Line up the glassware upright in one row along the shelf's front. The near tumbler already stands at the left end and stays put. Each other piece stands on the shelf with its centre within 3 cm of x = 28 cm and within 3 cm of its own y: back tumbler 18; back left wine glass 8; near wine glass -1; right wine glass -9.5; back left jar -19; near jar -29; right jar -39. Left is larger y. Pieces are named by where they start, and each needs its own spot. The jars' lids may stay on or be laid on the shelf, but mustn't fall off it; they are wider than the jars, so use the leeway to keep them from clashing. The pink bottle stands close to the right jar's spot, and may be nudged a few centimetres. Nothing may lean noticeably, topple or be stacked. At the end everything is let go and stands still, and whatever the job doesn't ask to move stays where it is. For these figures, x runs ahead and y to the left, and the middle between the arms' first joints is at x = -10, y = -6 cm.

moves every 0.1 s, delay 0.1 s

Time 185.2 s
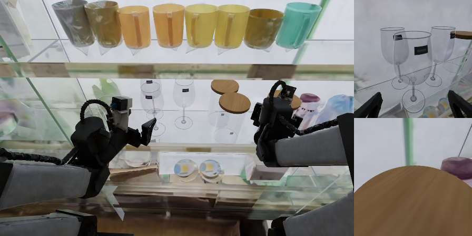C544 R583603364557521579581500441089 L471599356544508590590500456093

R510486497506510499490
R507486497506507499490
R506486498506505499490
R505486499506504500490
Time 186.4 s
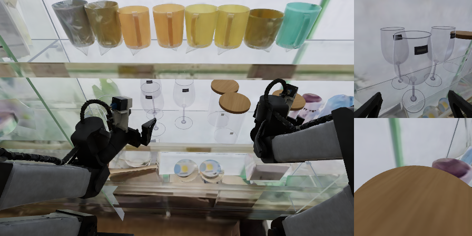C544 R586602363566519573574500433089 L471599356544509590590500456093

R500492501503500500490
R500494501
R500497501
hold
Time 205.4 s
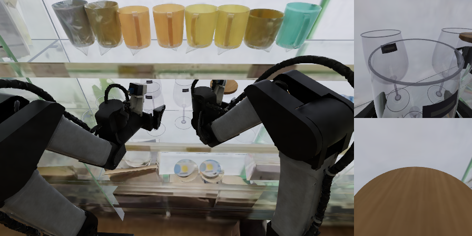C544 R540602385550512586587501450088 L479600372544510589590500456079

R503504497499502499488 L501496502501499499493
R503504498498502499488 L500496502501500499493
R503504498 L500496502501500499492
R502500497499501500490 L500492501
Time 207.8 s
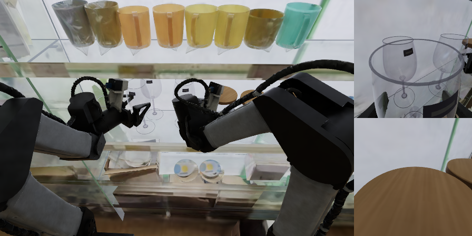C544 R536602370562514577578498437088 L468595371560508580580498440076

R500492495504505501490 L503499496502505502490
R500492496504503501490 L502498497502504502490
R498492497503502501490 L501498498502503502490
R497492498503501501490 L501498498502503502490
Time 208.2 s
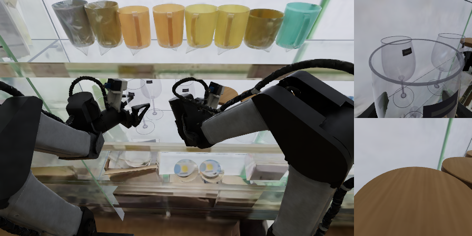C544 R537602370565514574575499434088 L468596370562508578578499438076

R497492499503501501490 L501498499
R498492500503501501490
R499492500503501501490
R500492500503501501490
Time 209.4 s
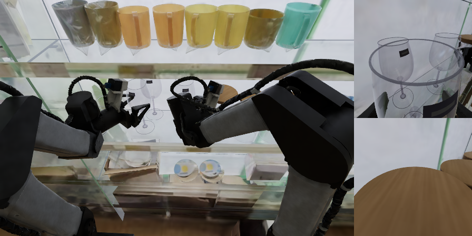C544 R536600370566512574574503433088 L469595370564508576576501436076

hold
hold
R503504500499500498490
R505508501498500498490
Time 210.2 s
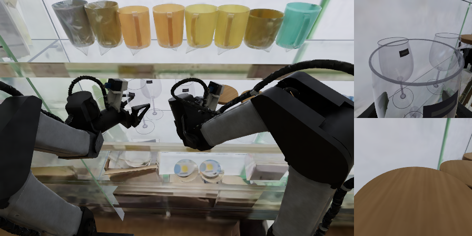C544 R536600369566511575575502434088 L469595370564508576576501436076

R503513502496500498514
R503513502496500498506
R503513502496500498505
R502515503495499498500
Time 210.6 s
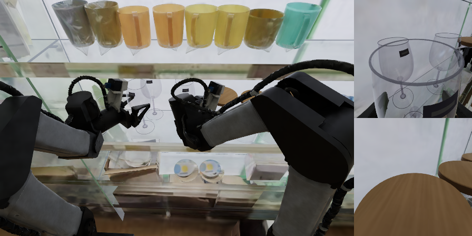C544 R537600369566510574574503433092 L469595370564508576576501436076

R501515503495499498500
R501515502495498498500
R496512499496497499500
R492507495498496500500
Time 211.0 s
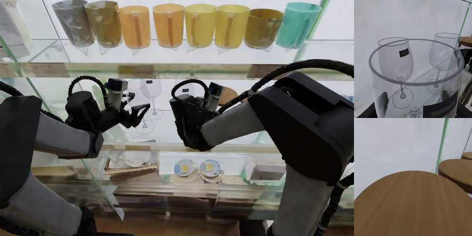C544 R537602370567511574574501433092 L469595370564508576576501436076

R489505490499495500500
R488504487499494500500
R485502484500493501500
R485497484501493502500
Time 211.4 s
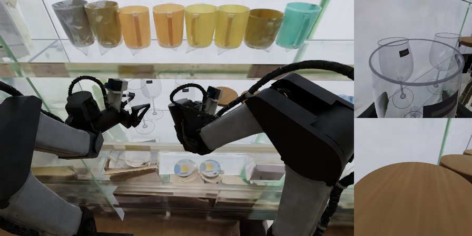C544 R536604367565512575576497435092 L469595370564508576576501436076

R483493479503492503500
R481491474503492503500
R475490469503487503500
R471488466503484502500
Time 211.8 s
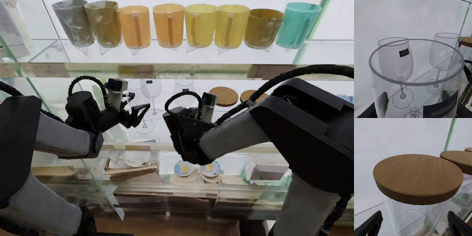C544 R529604360556512582582497444092 L469595370564508576576501436076

R480490474503488502500
R475488482503486502500
R469487486503482502500
R461487490502477502500
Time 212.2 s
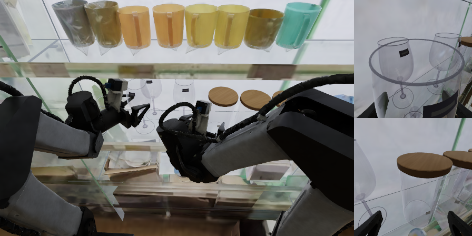C544 R523603354546511588589498454092 L469595370564508576576501436076

R453485495502474503500
R464485500503480504500
R469488507503483503500
R473491512503485502500
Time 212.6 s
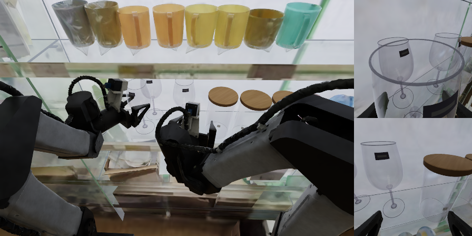C544 R513601352528511595596499472092 L469595370564508576576501436076

R473494515502486501500
R475495515502487501500
R480492512502490502500
R484491511503492503500
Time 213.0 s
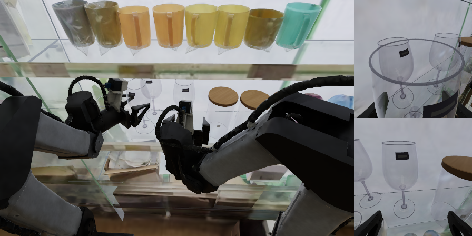C544 R507602356518511598598498483092 L469595370564508576576501436076

R487492511503494503500
R489493511502495502500
R489493511502495502500
R489492511502495503500
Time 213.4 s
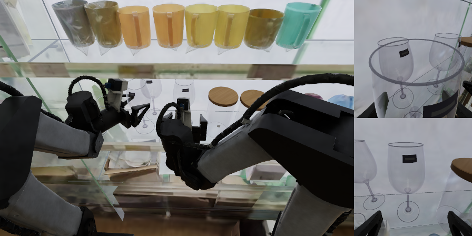C544 R505602359514511598599498486092 L469595370564508576576501436076

R490493511502495502500
R491494509502496502500
R491493506502496502500
R491493503502497502500
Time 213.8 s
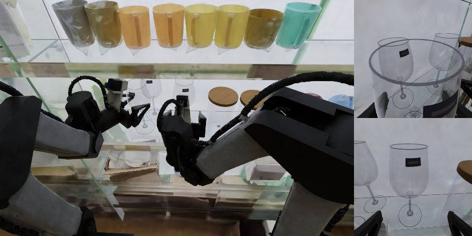C544 R505601361512511599599498488092 L469595370564508576576501436076

R492493502502497502500
R493493502502497502500
R493494502502497502500
R494494502502498502500
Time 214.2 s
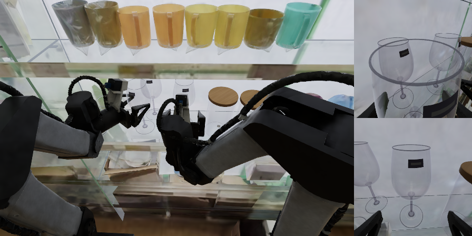C544 R504601362511510599599499489092 L469595370564508576576501436076

R496496501
R498498500
hold
hold
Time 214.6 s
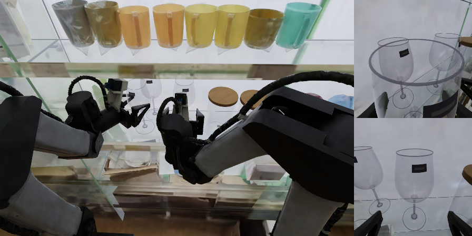C544 R503600362510509599600500490092 L469595370564508576576501436076

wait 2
R501501507
R502501514
R503500523
R504499528
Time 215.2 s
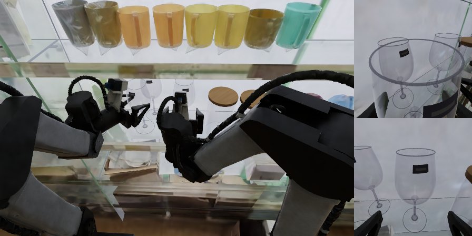C544 R503600366510509599599500490092 L469595370564508576576501436076

R502499529
R502500529
R501501525
R501501523499499499500
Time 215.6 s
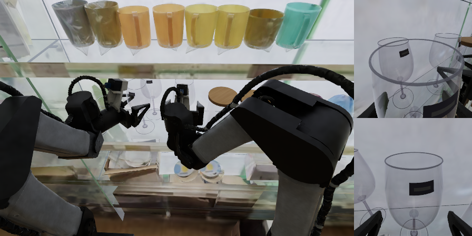C544 R504600374511509599599501489092 L469595370564508576576501436076

R500501517
R501502513
R501504507498499498500
R502505504498499498500
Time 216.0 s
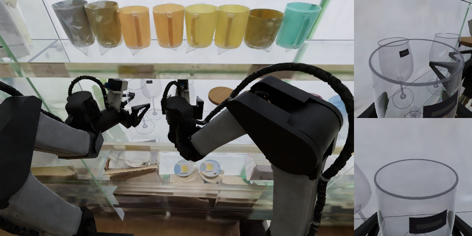C544 R504599379510508599599502490092 L469595370564508576576501436076

R501505502498500498475
R502504502498500498475
R502504502498500498487
R502504501498500498491
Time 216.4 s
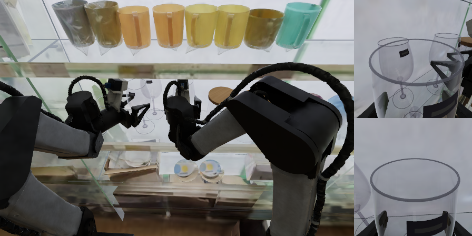C544 R504600380510508599600501490077 L469595370564508576576501436076

R502504501498500498491
R502504501498501498491
R502500500499501499490
R501495499500500500490
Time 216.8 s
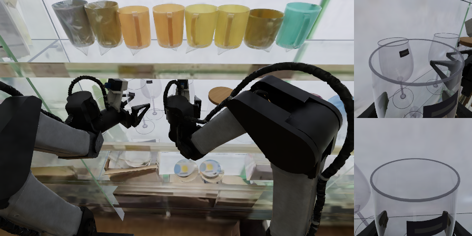C544 R504600380509509599600501490077 L469595370564508576576501436076

R501490498501500501490
R501485497
R502485494501505502490
R503486491501510502490
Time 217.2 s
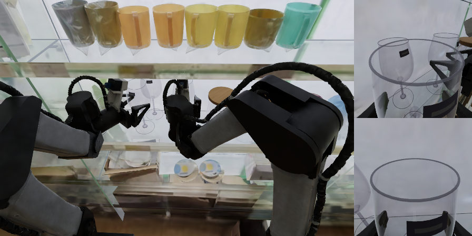C544 R504599380510509599600500490077 L469595370564508576576501436076

R507487483502517503490
R510488475502523503490
R514489470503522504490
R518489470503520504490
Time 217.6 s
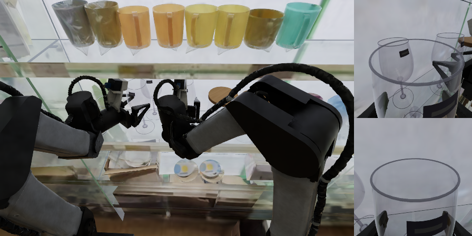C544 R505599377523511597597497478077 L469595370564508576576501436076

R521489472504517505490
R520490474504514504490
R516490478504510504490
R513489481504508504490
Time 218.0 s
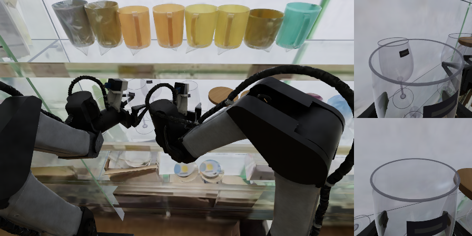C544 R509599371536510593593496465077 L469595370564508576576501436076

R512489483504506504490
R511489483504505504490
R511489484504505505490
R510489484504505505490
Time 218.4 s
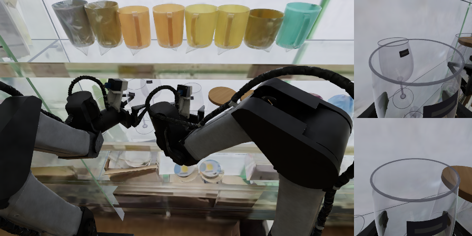C544 R511599368539510591592496461077 L469595370564508576576501436076

R510490484504505505490
R508489486504504504490
R507489488504503504490
R505489490504503504490
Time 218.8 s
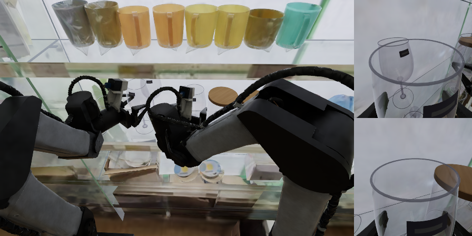C544 R513599366541511590591496459077 L469595370564508576576501436076

R504489491504503504490
R504489491504503504490
R503489492504502504490
R503490493504502504490
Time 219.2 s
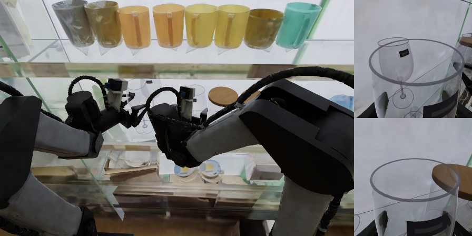C544 R513599365542511590591496458077 L469595370564508576576501436076

R503491496504502504490
R502494498503501503490
R501497499502501502490
hold
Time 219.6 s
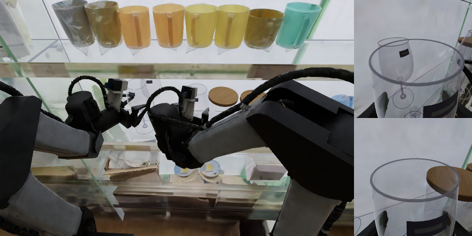C544 R514597363544509590590499456077 L469595370564508576576501436076

R498498501
R498498501
R498499501
R499499501
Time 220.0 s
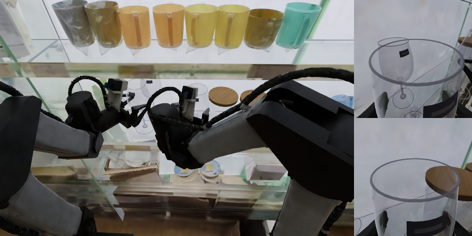C544 R514597363544509589590500456077 L469595370564508576576501436076

hold
hold
R499505502
R500510503
R500513503499499499490
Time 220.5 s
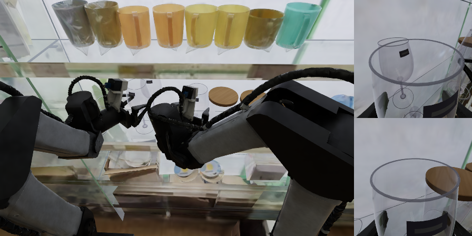C544 R514596363544508590590502456077 L469595370564508576576501436076

R501517503498499497490
R501519502497499496490
R500518502496499495490
R500515502496499495514
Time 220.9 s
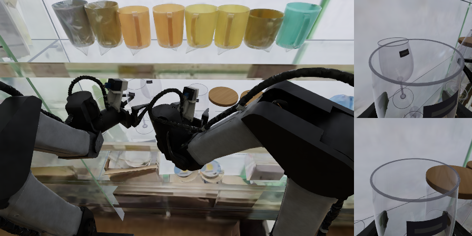C544 R514597363544507590590505456077 L469595370564508576576501436076

R501513502496499495510
R500513502496499495507
R500514501495499494500
R500514501495499495500
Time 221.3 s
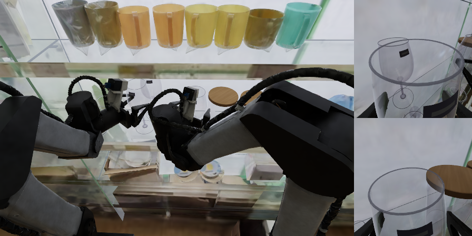C544 R514597364543507590590505456087 L469595370564508576576501436076

R500512501496499496500
R498508495497497497500 L503500500499504499490
R495505489498495498500 L505500500499508499490
R493502482499494499500 L509500501499513499490
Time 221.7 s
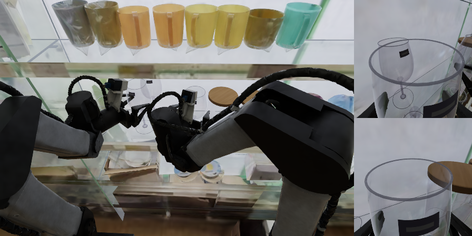C544 R514601363543509590590500457087 L469594370565507575576502435076

R489497478501493501500 L512504500498516499490
R489491469501492503500 L515509498496519500490
R491488462501492505500 L517511496496520500490
R507487462501492506500 L516511495496518500490
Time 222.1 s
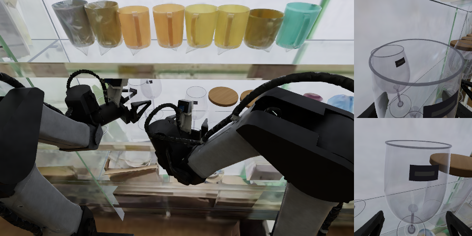C544 R511603356535510593594496465087 L471592372574505567567502426076

R524490465500493506500 L514512494496517500490
R534493470499494504500 L513512493496515501490
R535492480499493504506 L514511493496514501490
R536492487500492504506 L515512493496514501490
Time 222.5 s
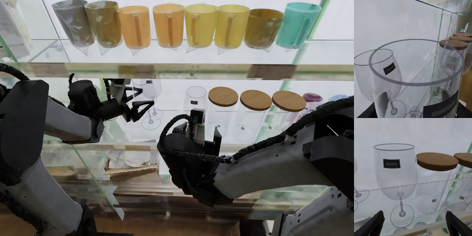C544 R518601344527512595596498473088 L475592372582505557557503418076

R538494491500491503500 L517513492495514500490
R525493495500493503500 L514514493495511500490
R522490498501492503500 L518513492495510500490
R525491499501491501500 L522513492495510500490
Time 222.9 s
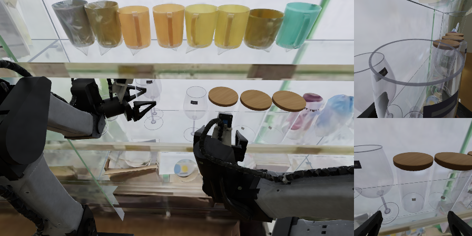C544 R530599340521513597598500478092 L477592371587506549549503413076

R538496497500490499500 L526512493496510500490
R524496497500491499500 L520512494495508500490
R517497499499489498500 L520512497495503500490
R514501500498488497500 L520511500496499500490
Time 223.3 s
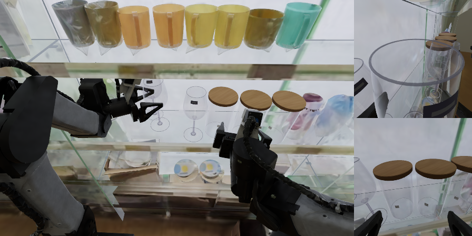C544 R542596339518510598598504482092 L484592369590506543543503410076

R520505499497489497500 L523510501496497500490
R514501497498489498500 L519510502496495500490
R504502499498489498500 L512512503495495500490
R500507499496489497500 L508513503495494500490
